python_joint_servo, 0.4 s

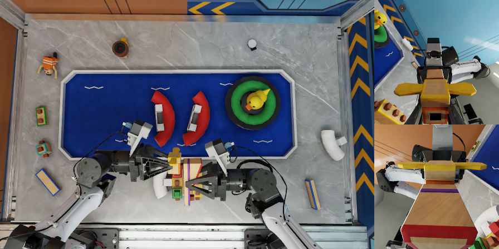R joints 27 88 25 58 -64 62, 217 -24 183, -2 100 -2, 42 -1 -91, 31. L joints -22 99 32 77 69 -75, 265 34 201, -1 -100 7, -42 7 90, 31. Camera 301 -10 860, 10 -1 -100, 1 -100 1
right.servo_j([0.476, 1.535, 0.440, 1.020, -1.115, 1.081])
right.gripper.move(0.031)
left.servo_j([-0.378, 1.727, 0.563, 1.340, 1.211, -1.305])
left.gripper.move(0.031)

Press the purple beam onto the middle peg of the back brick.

right.servo_j([0.490, 1.533, 0.445, 1.006, -1.141, 1.066])
right.gripper.move(0.000)
left.servo_j([-0.416, 1.653, 0.553, 1.191, 1.144, -1.216])
left.gripper.move(0.000)
